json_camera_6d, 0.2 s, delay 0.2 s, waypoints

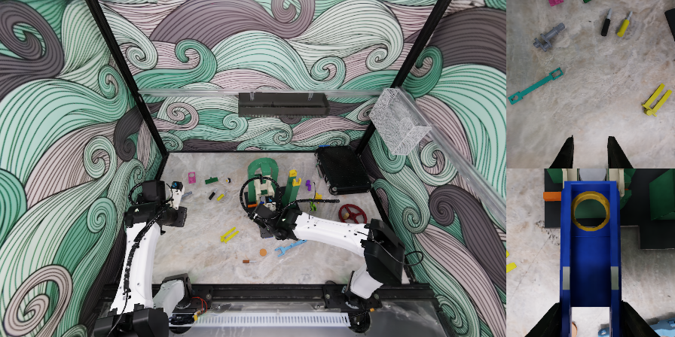R 68 232 838, -9 21 97, 99 -11 11, 53. L -270 174 765, 6 22 97, 99 11 -9, 31. Camera 887, 0 -64 -76
{"right": {"position": [0.068, 0.232, 0.838], "rotation": [-0.134, -0.972, 0.194, 0.987, -0.115, 0.111], "gripper": 0.053}, "left": {"position": [-0.270, 0.174, 0.765], "rotation": [0.127, -0.969, 0.212, 0.990, 0.111, -0.085], "gripper": 0.031}}

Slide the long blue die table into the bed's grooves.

{"right": {"position": [0.070, 0.228, 0.838], "rotation": [-0.131, -0.975, 0.182, 0.988, -0.113, 0.104], "gripper": 0.013}, "left": {"position": [-0.270, 0.174, 0.764], "rotation": [0.125, -0.971, 0.205, 0.990, 0.109, -0.084], "gripper": 0.032}}
